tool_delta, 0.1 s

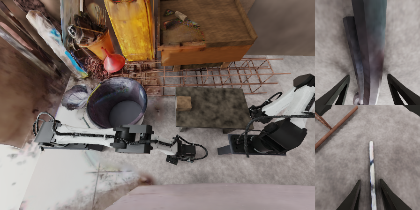R 689 856 344, 49 78 39, 63 -1 -78, 41. L 92 856 67, 6 100 -3, -34 0 -94, 80. Camera 872, -1 90 43, 100 1 0

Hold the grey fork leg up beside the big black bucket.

R492503502501496500499 L499502504500499499499
